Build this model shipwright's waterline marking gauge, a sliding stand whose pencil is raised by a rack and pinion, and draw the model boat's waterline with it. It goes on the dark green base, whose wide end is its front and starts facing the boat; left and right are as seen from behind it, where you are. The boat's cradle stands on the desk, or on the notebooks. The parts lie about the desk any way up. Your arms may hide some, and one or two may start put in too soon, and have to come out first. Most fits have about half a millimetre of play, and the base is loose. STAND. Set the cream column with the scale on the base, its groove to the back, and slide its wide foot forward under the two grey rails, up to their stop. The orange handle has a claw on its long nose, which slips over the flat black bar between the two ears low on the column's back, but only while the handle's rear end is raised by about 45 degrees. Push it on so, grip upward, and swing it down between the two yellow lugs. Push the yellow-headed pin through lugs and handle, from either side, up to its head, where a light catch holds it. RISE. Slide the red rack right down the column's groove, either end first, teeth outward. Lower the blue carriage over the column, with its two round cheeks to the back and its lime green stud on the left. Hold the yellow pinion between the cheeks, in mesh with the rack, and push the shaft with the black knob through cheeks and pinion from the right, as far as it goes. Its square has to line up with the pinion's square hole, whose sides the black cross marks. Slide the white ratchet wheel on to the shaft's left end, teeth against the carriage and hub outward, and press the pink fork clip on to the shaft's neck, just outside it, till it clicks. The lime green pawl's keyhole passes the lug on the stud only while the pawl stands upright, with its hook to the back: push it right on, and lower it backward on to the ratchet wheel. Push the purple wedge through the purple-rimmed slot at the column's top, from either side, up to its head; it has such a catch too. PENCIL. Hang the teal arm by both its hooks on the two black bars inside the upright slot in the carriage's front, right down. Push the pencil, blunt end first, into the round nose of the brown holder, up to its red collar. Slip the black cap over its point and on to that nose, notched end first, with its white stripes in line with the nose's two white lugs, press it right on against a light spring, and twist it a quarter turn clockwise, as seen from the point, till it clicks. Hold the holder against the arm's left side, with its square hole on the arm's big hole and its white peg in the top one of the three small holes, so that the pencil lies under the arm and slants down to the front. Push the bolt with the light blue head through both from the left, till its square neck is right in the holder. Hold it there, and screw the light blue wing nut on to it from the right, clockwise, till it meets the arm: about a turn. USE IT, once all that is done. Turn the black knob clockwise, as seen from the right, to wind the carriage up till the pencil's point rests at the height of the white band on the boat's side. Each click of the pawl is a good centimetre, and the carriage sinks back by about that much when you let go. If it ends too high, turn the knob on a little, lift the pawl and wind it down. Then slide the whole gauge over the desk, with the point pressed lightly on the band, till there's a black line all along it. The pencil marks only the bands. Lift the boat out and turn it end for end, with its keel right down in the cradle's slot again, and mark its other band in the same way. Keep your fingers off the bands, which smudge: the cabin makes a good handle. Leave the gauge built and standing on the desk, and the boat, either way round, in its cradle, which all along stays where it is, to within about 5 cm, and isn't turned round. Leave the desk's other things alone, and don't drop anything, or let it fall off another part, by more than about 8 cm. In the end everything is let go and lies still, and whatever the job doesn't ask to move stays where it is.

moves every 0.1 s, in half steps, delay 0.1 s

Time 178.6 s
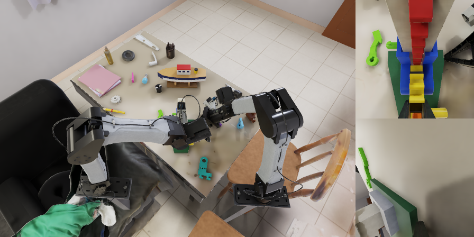C558 R517716372425566504566575493000 L499691351501574567600501498013

L502522482510502501490
L502522484510502501490
L502522484510502501490
L502522484
